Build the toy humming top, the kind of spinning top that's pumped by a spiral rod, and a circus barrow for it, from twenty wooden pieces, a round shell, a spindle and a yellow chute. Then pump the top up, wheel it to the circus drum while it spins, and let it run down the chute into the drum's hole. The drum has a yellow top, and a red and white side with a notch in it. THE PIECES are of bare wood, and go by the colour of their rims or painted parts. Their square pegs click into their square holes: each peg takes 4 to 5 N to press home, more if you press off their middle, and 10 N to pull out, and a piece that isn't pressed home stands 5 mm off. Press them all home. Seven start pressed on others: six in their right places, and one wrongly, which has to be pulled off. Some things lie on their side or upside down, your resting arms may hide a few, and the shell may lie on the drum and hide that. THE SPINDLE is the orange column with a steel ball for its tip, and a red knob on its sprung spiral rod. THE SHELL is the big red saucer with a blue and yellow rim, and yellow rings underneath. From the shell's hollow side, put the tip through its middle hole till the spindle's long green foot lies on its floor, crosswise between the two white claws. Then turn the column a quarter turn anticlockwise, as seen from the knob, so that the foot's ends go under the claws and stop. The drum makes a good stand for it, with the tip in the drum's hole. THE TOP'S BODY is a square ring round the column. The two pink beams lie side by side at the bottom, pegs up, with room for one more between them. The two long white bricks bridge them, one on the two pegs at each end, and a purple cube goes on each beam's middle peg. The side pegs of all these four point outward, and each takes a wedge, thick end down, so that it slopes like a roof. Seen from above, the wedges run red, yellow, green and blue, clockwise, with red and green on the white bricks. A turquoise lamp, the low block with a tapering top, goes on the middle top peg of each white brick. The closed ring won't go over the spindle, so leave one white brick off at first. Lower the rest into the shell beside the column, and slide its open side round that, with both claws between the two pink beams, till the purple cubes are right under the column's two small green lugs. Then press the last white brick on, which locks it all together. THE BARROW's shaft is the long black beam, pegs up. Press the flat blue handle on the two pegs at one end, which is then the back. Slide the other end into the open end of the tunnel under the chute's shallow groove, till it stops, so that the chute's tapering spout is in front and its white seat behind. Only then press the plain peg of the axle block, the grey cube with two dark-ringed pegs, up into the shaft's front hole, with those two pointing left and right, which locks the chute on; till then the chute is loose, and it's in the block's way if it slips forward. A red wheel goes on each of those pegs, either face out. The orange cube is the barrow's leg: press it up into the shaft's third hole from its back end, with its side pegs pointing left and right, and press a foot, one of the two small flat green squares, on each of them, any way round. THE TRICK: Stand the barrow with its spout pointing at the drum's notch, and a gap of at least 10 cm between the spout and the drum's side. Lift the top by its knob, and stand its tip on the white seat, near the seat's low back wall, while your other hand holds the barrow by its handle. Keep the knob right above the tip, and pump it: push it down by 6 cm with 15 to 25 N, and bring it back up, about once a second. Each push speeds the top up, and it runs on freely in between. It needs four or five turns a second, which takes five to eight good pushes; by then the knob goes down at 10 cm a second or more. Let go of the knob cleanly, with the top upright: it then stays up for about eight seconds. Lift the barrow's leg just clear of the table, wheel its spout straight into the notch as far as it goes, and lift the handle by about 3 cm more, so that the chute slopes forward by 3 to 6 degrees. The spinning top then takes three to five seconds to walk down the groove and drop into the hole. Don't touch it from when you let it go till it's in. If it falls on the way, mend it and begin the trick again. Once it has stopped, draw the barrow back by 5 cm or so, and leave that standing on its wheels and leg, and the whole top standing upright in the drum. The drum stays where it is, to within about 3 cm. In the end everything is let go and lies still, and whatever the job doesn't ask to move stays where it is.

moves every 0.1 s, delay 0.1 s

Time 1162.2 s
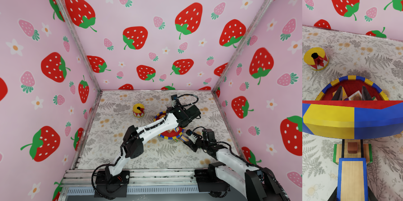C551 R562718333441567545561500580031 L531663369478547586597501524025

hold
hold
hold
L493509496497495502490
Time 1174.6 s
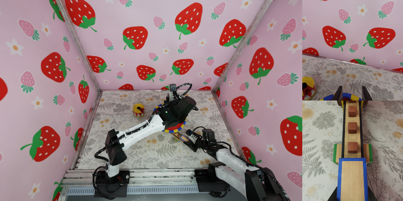C551 R562718333441567545561500580031 L529633370494521597598484510025

hold
hold
hold
hold
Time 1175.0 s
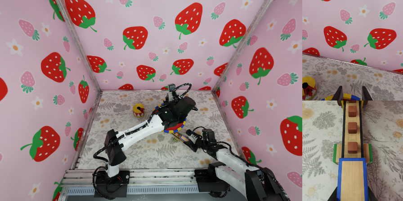C551 R562718333441567545561500580031 L528633370493521597598483511025

hold
hold
hold
hold
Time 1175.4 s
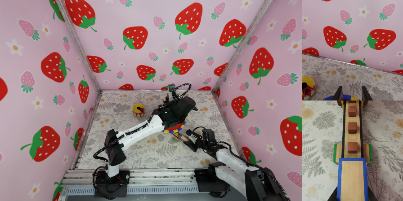C551 R562718333441567545561500580031 L528633370493521598598482511025

hold
hold
hold
hold
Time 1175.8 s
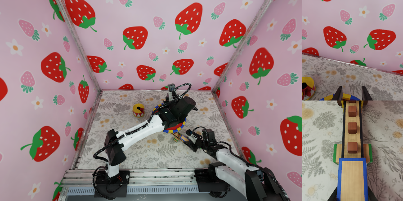C551 R562718333441567545561500580031 L528633370493520598598482511025

hold
hold
hold
hold
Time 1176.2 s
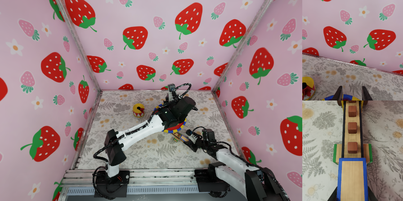C551 R562718333441567545561500580031 L528633370493520598598482511025

hold
hold
hold
hold
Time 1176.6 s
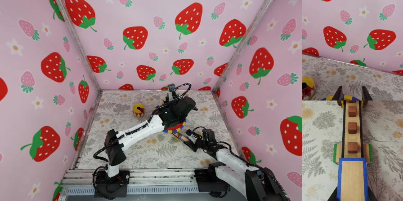C551 R562718333441567545561500580031 L528633370493520598598482511025

hold
hold
hold
hold
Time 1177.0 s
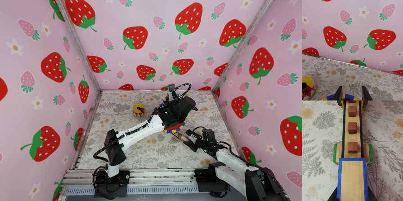C551 R562718333441567545561500580031 L528633370493520598598482511025

hold
hold
hold
hold
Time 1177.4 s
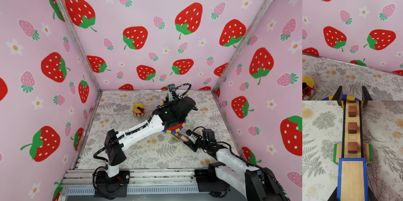C551 R562718333441567545561500580031 L528633370493520598598482511025

hold
hold
hold
hold
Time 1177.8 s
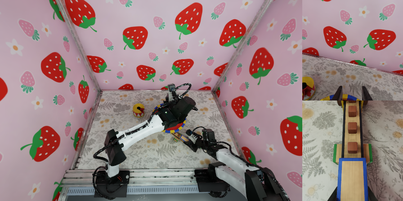C551 R562718333441567545561500580031 L528633370493520598598482511025

hold
hold
hold
hold
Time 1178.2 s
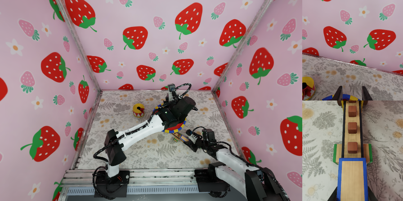C551 R562718333441567545561500580031 L528633370493520598598482511025

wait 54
L501504500499500501490
L501508500498500502490
L502519501495501505490
L503530501492502508490
L504541502490503511490
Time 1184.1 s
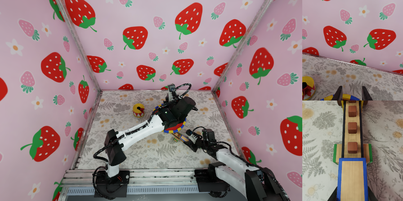C551 R562718333441567545561500580031 L528634370493522597598483511025

L506548502488503512490
L506548502489503512490
L505549502489502512490
L503544502489502511490
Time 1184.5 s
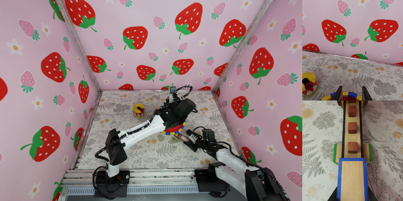C551 R562718333441567545561500580031 L530641369495528596599489509025

L501539502491501510490
L500534502492501509490
L499531503493500509490
L498530503493500509490
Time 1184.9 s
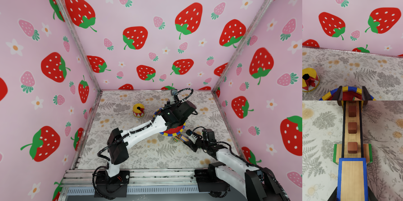C551 R562718333441567545561500580031 L531646369496532595600493507025

L499530503493500509490
L501528504494499508490
L503524504495499507490
L502520504496499506490
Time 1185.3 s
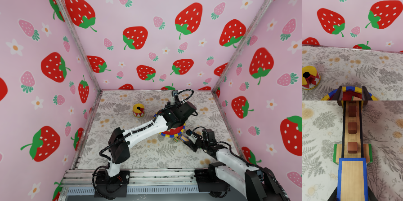C551 R562718333441567545561500580031 L532651370495535593600497507025

L500514503497499505490
L498507502498499504490
L497504502498499503490
L497504502498499503490
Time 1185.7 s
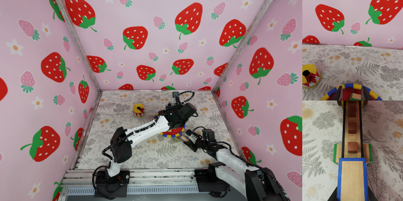C551 R562718333441567545561500580031 L533653370495536593600499506025

L497504502498499503490
L498505502499499503490
L498506502499499503490
L498506501
